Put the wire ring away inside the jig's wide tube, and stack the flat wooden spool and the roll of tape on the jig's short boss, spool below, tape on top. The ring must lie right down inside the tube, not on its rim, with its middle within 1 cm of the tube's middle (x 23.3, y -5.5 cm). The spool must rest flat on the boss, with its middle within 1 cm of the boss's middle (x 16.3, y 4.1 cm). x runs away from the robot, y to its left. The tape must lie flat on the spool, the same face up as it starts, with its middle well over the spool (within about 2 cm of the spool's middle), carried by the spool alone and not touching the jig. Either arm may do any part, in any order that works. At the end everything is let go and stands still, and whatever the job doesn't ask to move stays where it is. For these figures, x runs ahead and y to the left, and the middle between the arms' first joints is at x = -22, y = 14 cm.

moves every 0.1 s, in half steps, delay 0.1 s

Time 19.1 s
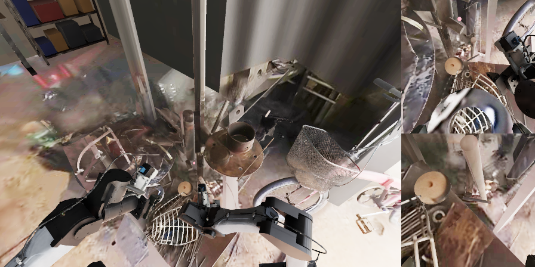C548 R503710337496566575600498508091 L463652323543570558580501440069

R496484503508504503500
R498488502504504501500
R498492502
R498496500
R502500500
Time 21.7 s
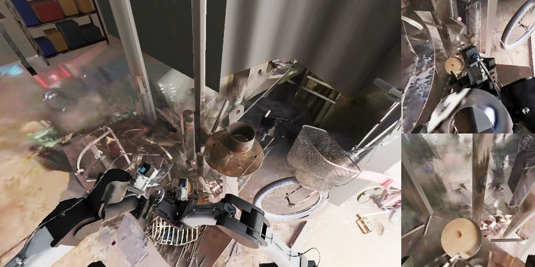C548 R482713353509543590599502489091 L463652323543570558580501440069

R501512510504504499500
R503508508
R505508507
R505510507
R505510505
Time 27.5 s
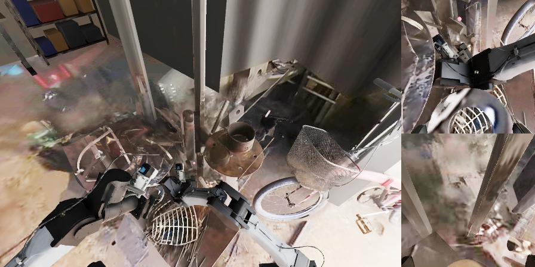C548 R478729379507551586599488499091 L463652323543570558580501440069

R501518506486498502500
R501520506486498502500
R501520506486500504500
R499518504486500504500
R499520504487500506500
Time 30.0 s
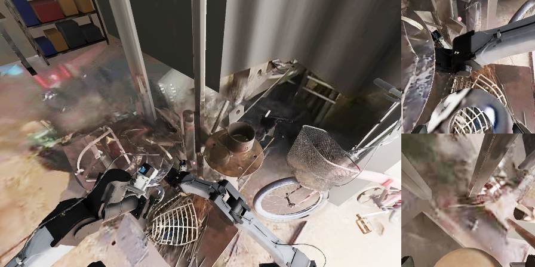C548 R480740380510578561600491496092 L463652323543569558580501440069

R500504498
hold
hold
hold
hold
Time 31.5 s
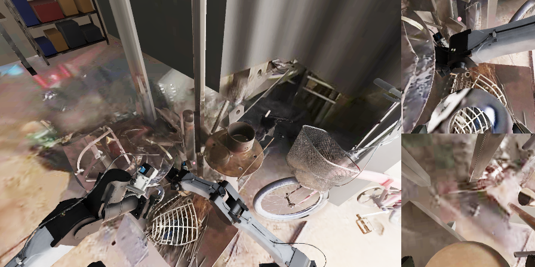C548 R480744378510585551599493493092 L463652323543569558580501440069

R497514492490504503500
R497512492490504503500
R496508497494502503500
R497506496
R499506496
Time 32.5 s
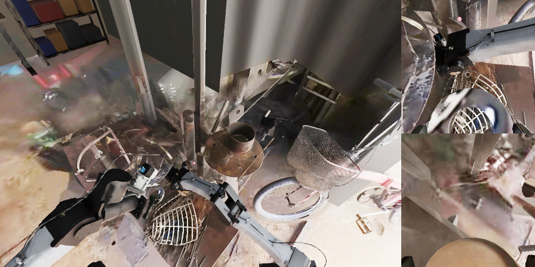C548 R480746377509588546599495490092 L463652323543569558580501440069

R501506496
R501506496
R501506496
R501506496
R501506496
R501506496
R501506496
R502502498
R502498498
R502498498498500500478
R502498498498500500478
R504498497500500498490
R504498497500500498492
R504498497500500498492
R504498497500500498491
R504498497
R504498497
R504498497
R504498497
R502492502506498497490
R503484508512496496490
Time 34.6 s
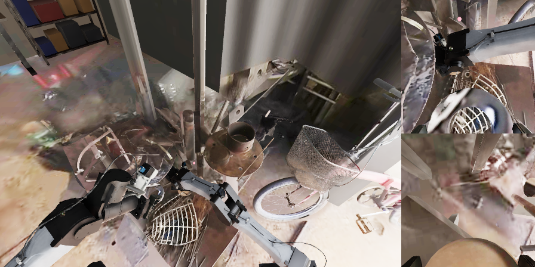C548 R480746377509588546599495490079 L463652323543569558580501440069

R504478512515494494490
R504472514519492493490
R504464518523492493490
R505456522525492491490
R507452521523494489490
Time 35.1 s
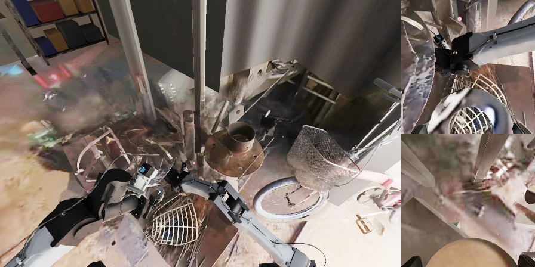C548 R479746378507584553600496493079 L463652323543569558580501440069

R507448519523494489490
R507448519519496491490
R504452516515498492490
R502452514511500494504
R500452514512500496500
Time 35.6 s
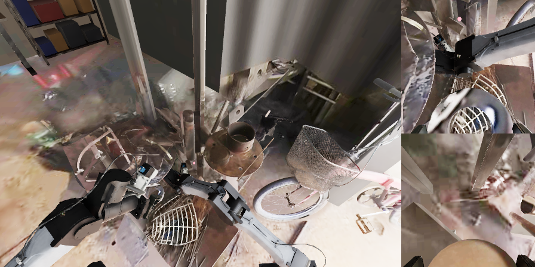C548 R480745379508580559600493496073 L463652323543569558580501440069

R500456512510500497500
R500456512510500497500
R498456512508500499500
R494458513508500501500
R491462511506500503500
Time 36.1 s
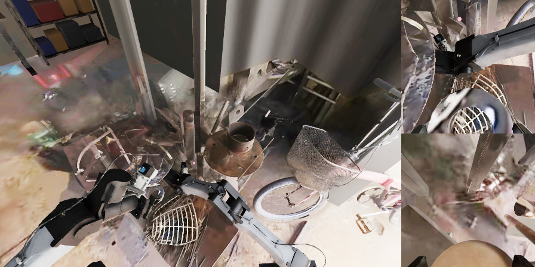C548 R481744379511579560599490495071 L463652323543569558580501440069

R491470507504500503500
R493484505
R494494503
R496498503
R494498503
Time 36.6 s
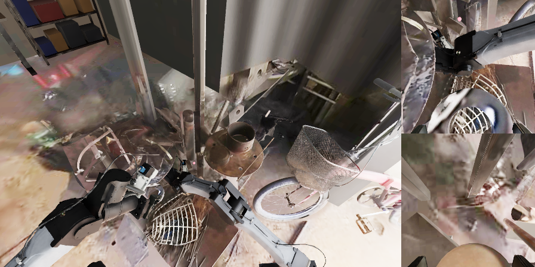C548 R481740380510578562599491495071 L463652323543569558580501440069

R494498503
R494498503
R496502501
R498504500
R500504498
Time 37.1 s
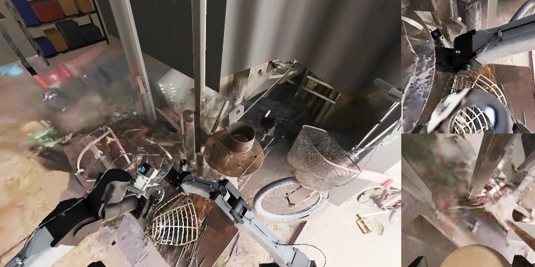C548 R480739381510577563600491495071 L463652323543569558580501440069

R500504498
R500504498
R500504498
R500504500
R500504498
R500504498
R502510498496504503522
R506516497495510505522
R506516497495512505510
R509526495495516507500
R513538492491518507500
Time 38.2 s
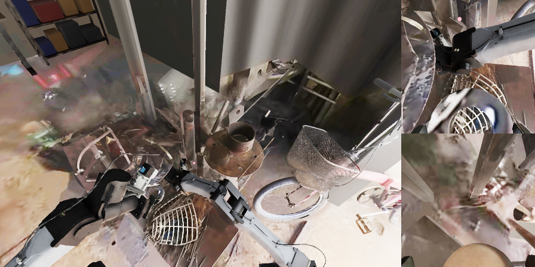C548 R480737381509578562600494493091 L463652323543569558580501440069

R517544492490518503500
R517548492490516503500
R519556491488516502500
R523560489486514502500
R521560489486514502500
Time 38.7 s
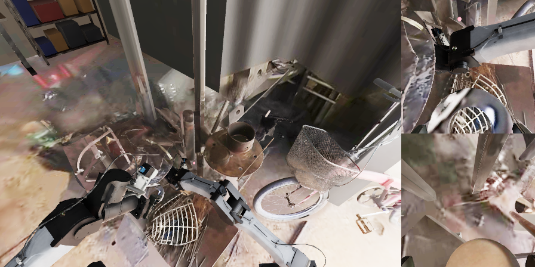C548 R480737380510580559599498486091 L463652323543569558580501440069

R521558487486514502500
R518556485486514502500
R518556485484512502500
R516556486484512500500
R517556488486512500500
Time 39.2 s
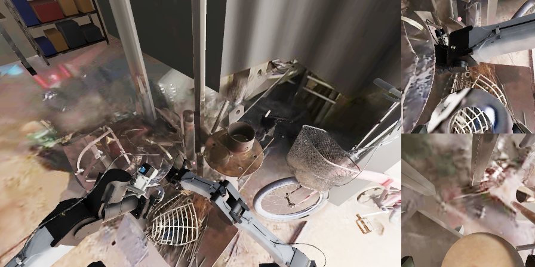C548 R480740379511584553598499481091 L463652323543569558580501440069

R517556488486512502500
R519552487488510500500
R519548491492508499500
R517544494494508497500
R519544493493506495500
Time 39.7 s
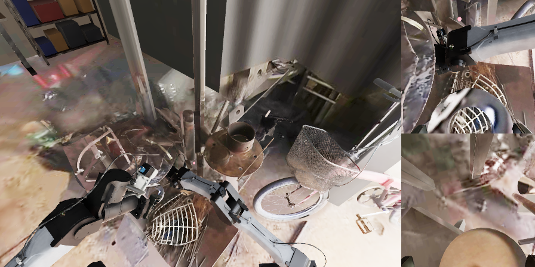C548 R480741378510586549597501478091 L463652323543569558580501440069

R519544493493506495500
R519544493493506495500
R517538494493504495500
R512522496
R503510496
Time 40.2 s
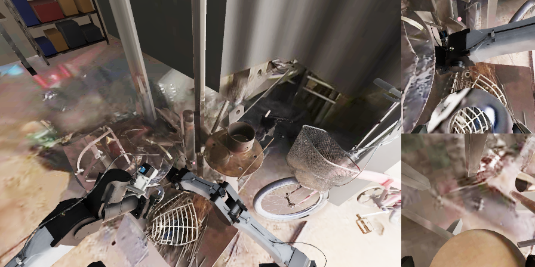C548 R482746378513587547597499475091 L463652323543569558580501440069

R501506494
R501506494
R501506494
R499504494
R499504494
R499504496
R500504498
R500504498
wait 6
R500500498
R498498500
R498496500
R496494501
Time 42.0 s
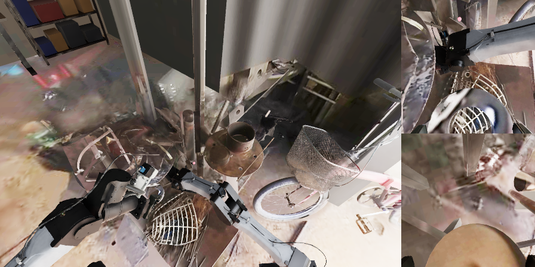C548 R482746378513587547597499475092 L463652323543569558580501440069

R494492499
R494490501
R494488501
R492486503
R490484503
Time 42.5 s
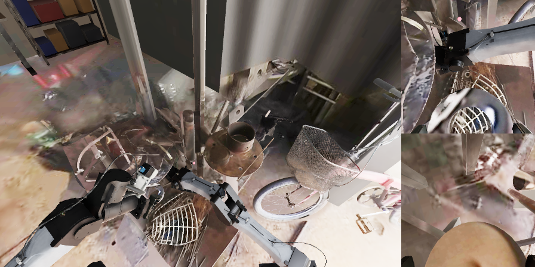C548 R482746377514588546597498474092 L463652323543569558580501440069

R490482503
R488480504
R488478504
R487478506506500503500
R487478506506500503500
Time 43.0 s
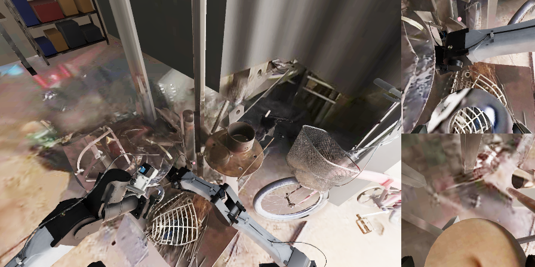C548 R482746377515588545597497474092 L463652323543569558580501440069

R489478506506500503500
R489478506506500503500
R490480503
R490480503
R490480503
R490480503
R492482503
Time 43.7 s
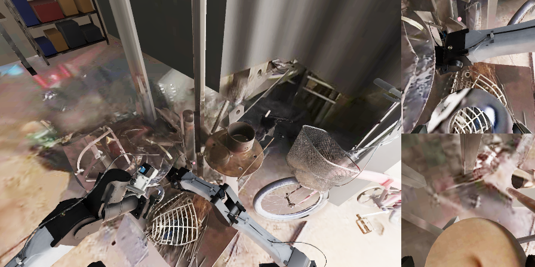C548 R482746377515588545597497474092 L463652323543569558580501440069

R493482505
R495484505
R497484504
R497484504
R497484504
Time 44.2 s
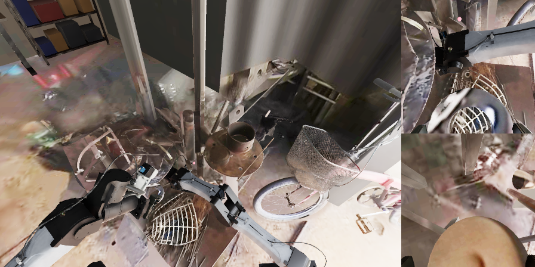C548 R482746377515588546597497474092 L463652323543569558580501440069

R497486504
R499488504
R501492504
R503496504
hold
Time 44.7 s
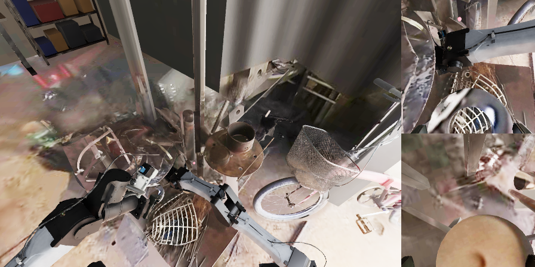C548 R481744377514587547597498474092 L463652323543569558580501440069

hold
R504502501
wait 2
R502504500
R502504498
R502504498
R504500503504500497500
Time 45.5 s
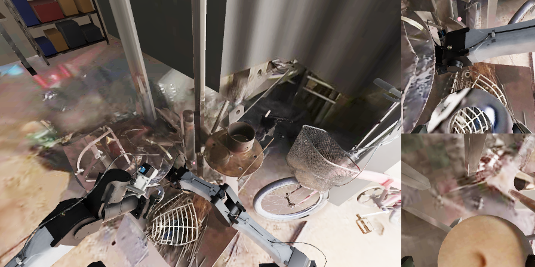C548 R481744377514587547597498474092 L463652323543569558580501440069

R503494510512500496500
R506490511514500496500
R512486515517502492500
R516486516519502489500
R514488514515500490500
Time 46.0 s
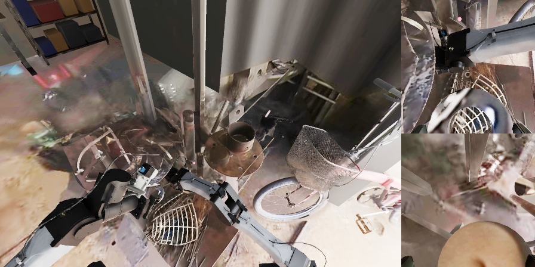C548 R481743379514585552596500474092 L463652323543569558580501440069

R516492512515500490500
R516492512515500490500
R515492510513500490500
R516494512513500490500
R516496514515500490500
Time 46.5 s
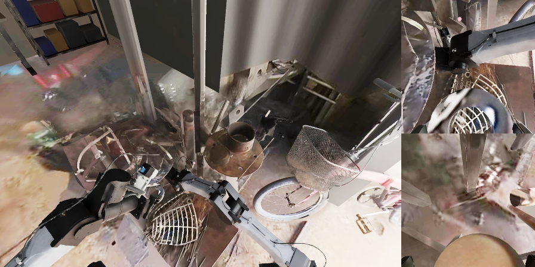C548 R483743381516580558596500472092 L463652323543569558580501440069

R515496510513498490500
R517498508509498491500
R515498508507498491500
R511500509505500491500
R509502507503500494500
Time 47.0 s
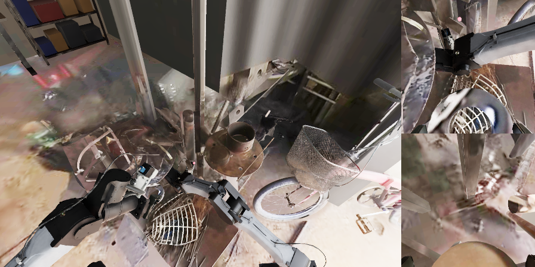C548 R485744382517577561596500473092 L463652323543569558580501440069

R507508505503500494500
R507512505503498494500
R507516505
R508520503501500494500
R510522501499500492500
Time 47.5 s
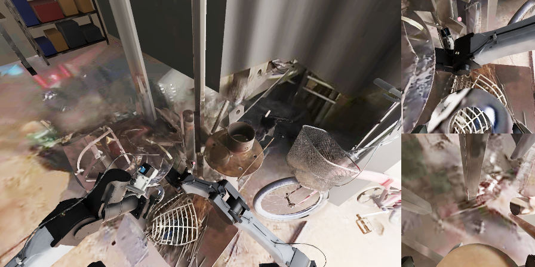C548 R484744382517576562596501473092 L463652323543569558580501440069

R510522501499500492500
R510520501499500492500
R508520501499500494500
R508520501501500494500
R508520501
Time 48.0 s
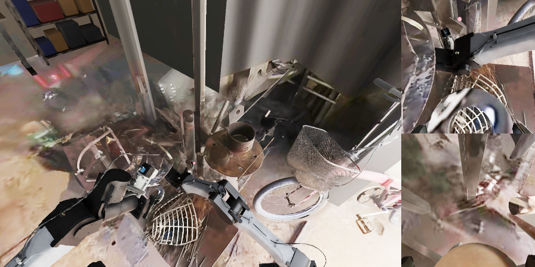C548 R485744382517577562596501473092 L463652323543569558580501440069

R508522501
R506522499
R506516499
R504508499
hold
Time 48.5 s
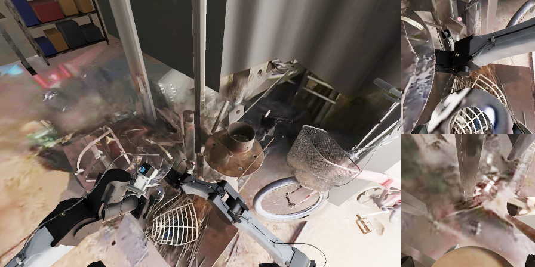C548 R486746382519576562596498473092 L463652323543569558580501440069

hold
R499502496496500501500
R499504492492500503500
R499502490488500504500
R496504486487500506500
R494504487485500508500
R494504487485500508500
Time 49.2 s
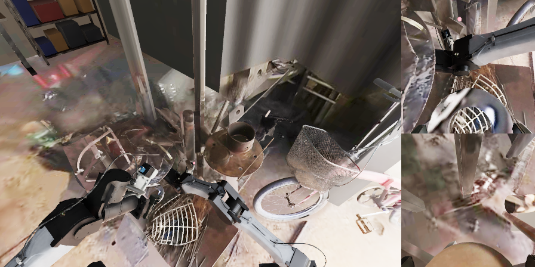C548 R486746381519578560596497474092 L463652323543569558580501440069

R492504487485500510500
R492504487487502510500
R492504485485502508500
R490504483485502510500
R491506489489502509500
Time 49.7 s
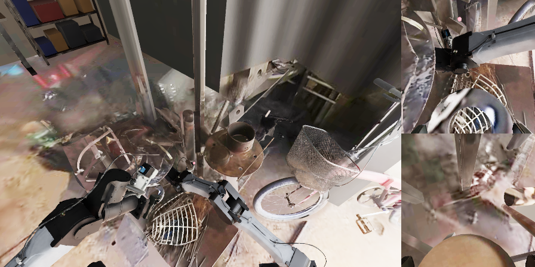C548 R485746380518582555597496475092 L463652323543569558580501440069

R495506491493504507500
R497504492495504507500
R497504494495504507500
R497506492495504507500
R497504494495502505500
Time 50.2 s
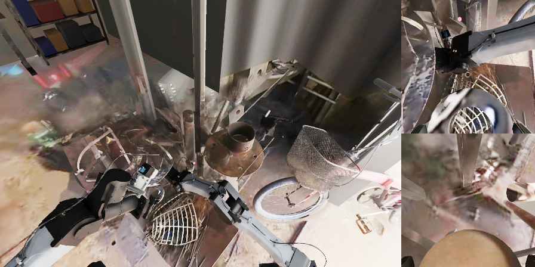C548 R485746379517583553597497474092 L463652323543569558580501440069

R499504494
R499502496
R499502496
R500500500500500500500
hold
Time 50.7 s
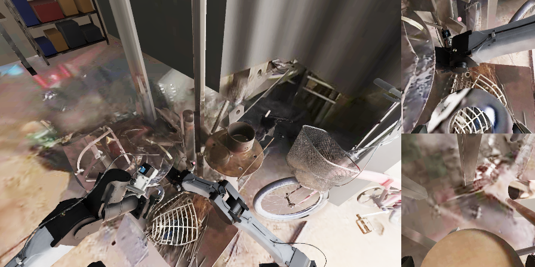C548 R485746379516584552596499473092 L463652323543569558580501440069

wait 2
R499502496500500502500
R499502492
R501502492
R505502489
R505502491
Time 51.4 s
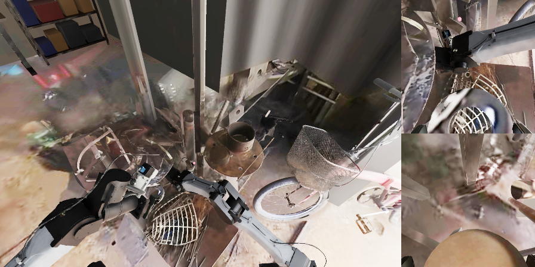C548 R484747379515584553596501472092 L463652323543569558580501440069

R505502491
R505502491
R505500491500498498490
R505500491498498498490
R503500492498498498495
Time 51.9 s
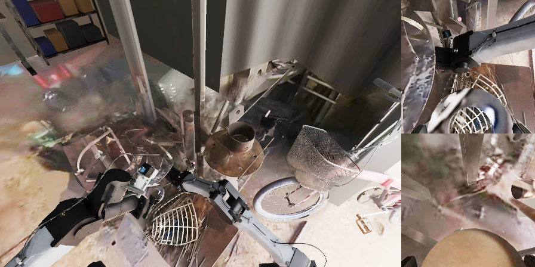C548 R484747379514584553596502472085 L463652323543569558580501440069

R501500494
R503500494
R501500496
R499500496500498498492
R500500498500500498492
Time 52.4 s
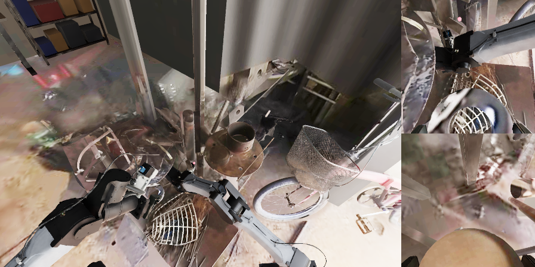C548 R484747379514584553596502472083 L463652323543569558580501440069

R502500500500500500492
hold
hold
R500500500500500500489
hold
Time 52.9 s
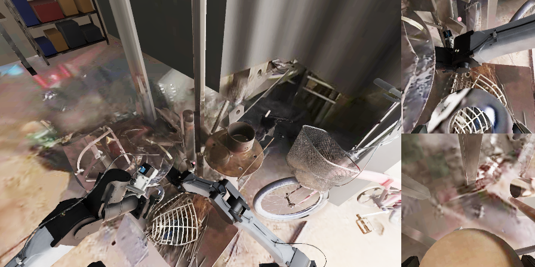C548 R485747379514584553596502472083 L463652323543569558580501440069

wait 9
R498492502504498497490
R497486504506496497490
R497482510510496497490
R496476515511496494490
R494472519515494494490
